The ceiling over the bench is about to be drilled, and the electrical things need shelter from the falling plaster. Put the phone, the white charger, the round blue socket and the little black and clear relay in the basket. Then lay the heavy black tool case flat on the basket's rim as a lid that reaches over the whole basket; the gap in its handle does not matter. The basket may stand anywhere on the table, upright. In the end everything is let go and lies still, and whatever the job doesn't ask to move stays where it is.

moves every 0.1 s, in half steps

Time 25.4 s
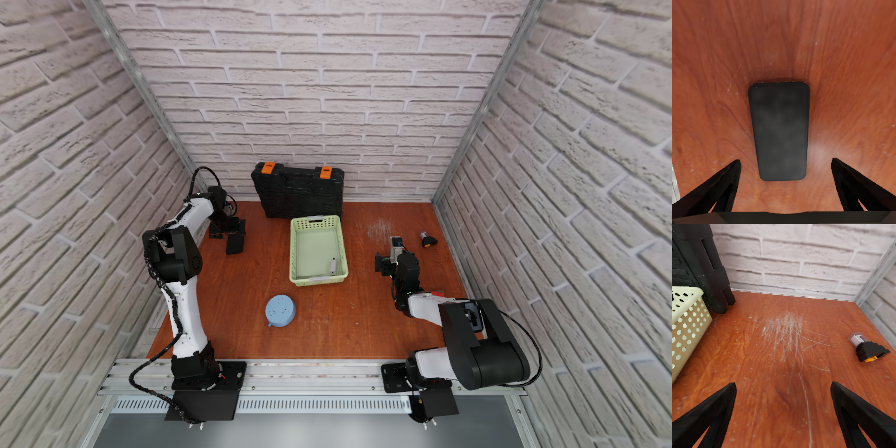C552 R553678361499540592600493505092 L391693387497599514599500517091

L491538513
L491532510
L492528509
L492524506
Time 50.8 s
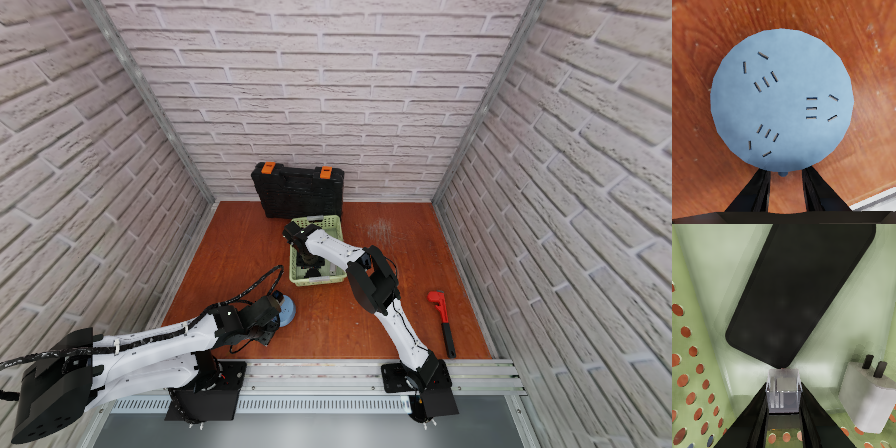C552 R479694355502598519600498503028 L447700299512596526589501454031

R496522502501500501517 L501500501500500500469
R494522500501500501517 L501500501500500500469
R494520500500500503515 L501500501500500500488
R500508500 L501498501500500500492
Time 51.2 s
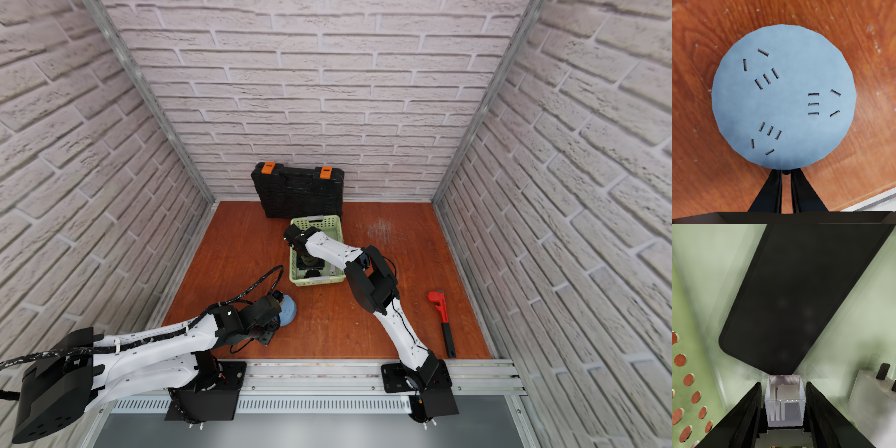C552 R478698355501598520600498503043 L447700299513596526589501454009

L501498501500500500492
R501494496 L501498501500500500492
R502466491
R501438490
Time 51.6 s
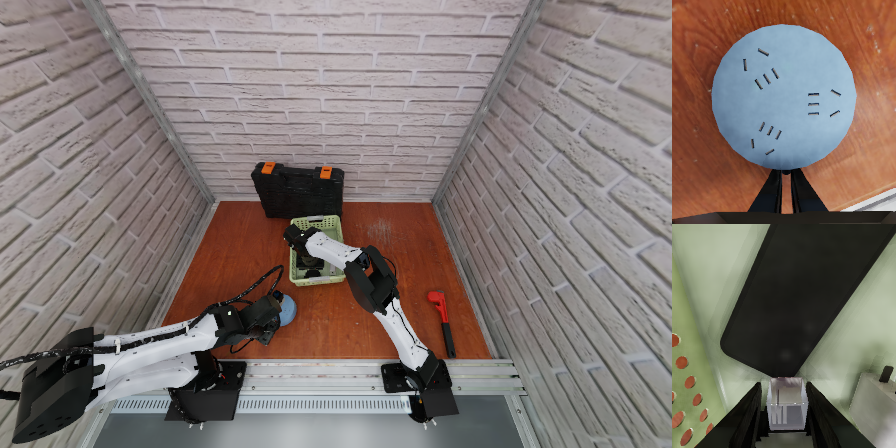C552 R478698355501598520600498503043 L447700299512596526589501454009

R501408493
R500384497
R503380497
R512382484501496499500
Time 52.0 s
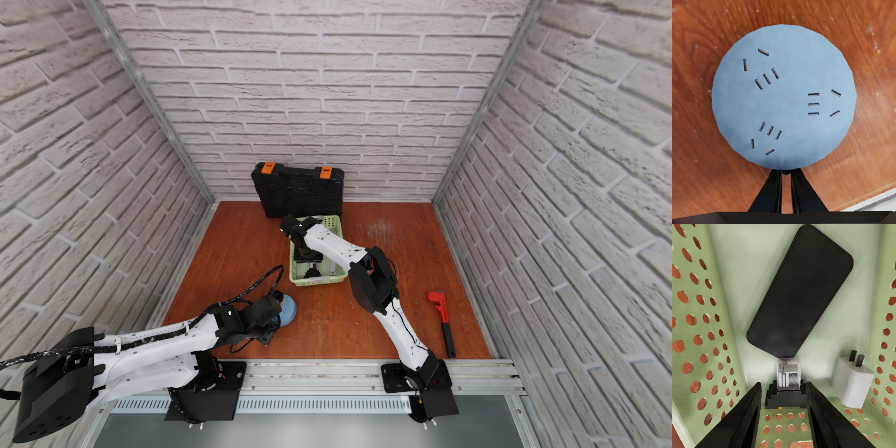C552 R477685357500598521600499502043 L447700299512596526589501454009

R517382475503492497500
R523390472504490496500
R525404460512478495500
R527420452522466496500
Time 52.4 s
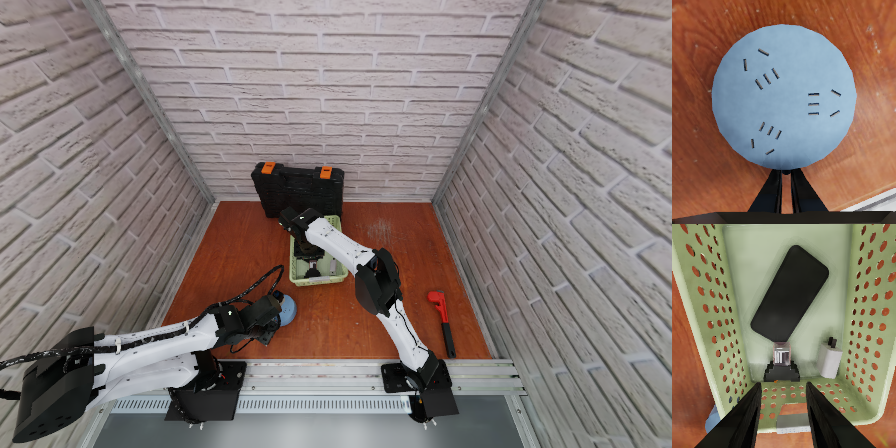C552 R479676355501598521600498505043 L447700299512596526589501454009

R530438443528456496500
R520446454535452500500
R510450468540452504500 L500478500
R507454474543452503500 L500456500
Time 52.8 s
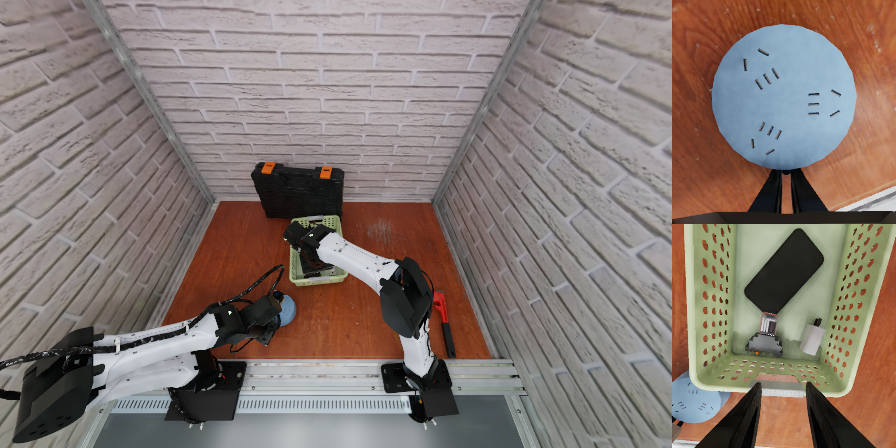C552 R487673341500595531596491527043 L447698299512596525589501454009

R505452480541454505500 L501430501
R500452482539456505500 L500414500
R497452489536464505500 L494424495
R497456489533466505500 L478430480
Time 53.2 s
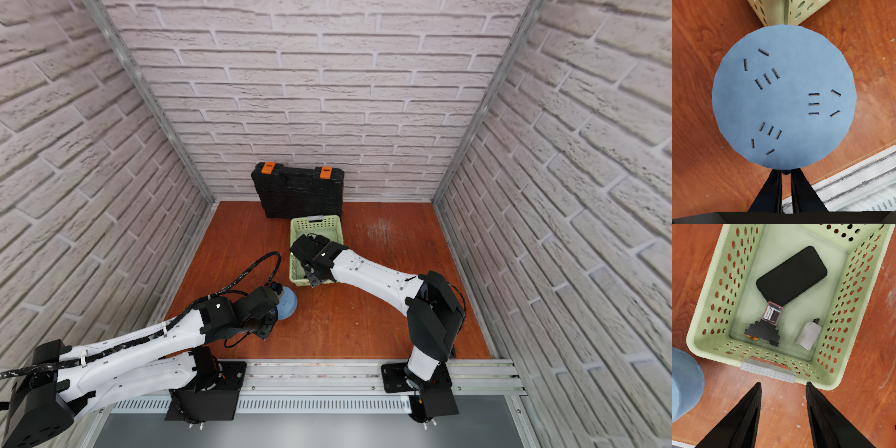C552 R490671336493591542589486544043 L449685301515595528589499454009

R499458486531468504500 L464434468495500506492
R503460481530468503500 L458428463495500506492
R503458481530468503500 L453426460496498504492
R502458480530466503500 L447430455496498504492
